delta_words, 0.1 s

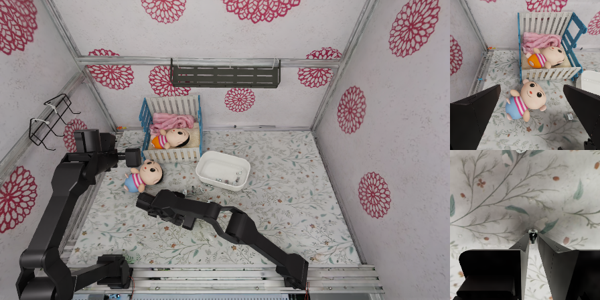R -208 865 340, -1 97 23, 95 8 -31, 10. L -372 594 471, 1 63 77, 100 -1 0, 86. Camera 881, 0 77 63, 100 0 0

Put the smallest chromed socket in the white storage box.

R down 1 tipaway 0 close 10 L right 0 tipaway 0
